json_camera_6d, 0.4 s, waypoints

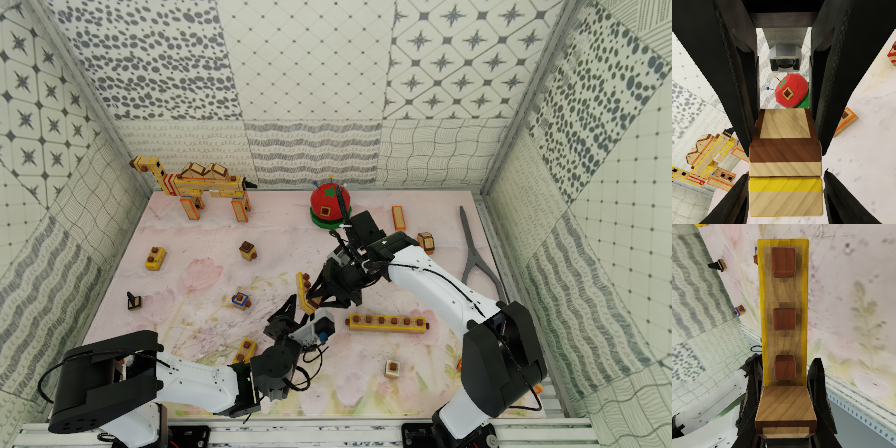R -45 163 756, -76 52 39, 65 62 44, 31. L -78 183 780, 21 -70 68, 65 63 44, 52. Camera 869, 0 -63 -77
{"right": {"position": [-0.045, 0.163, 0.756], "rotation": [0.019, -0.588, 0.808, 0.649, 0.623, 0.437], "gripper": 0.031}, "left": {"position": [-0.078, 0.183, 0.780], "rotation": [0.733, -0.347, -0.585, 0.645, 0.626, 0.438], "gripper": 0.052}}

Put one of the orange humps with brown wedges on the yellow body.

{"right": {"position": [-0.045, 0.163, 0.756], "rotation": [0.018, -0.589, 0.808, 0.649, 0.622, 0.438], "gripper": 0.000}, "left": {"position": [-0.071, 0.180, 0.778], "rotation": [0.727, -0.342, -0.595, 0.649, 0.625, 0.434], "gripper": 0.051}}
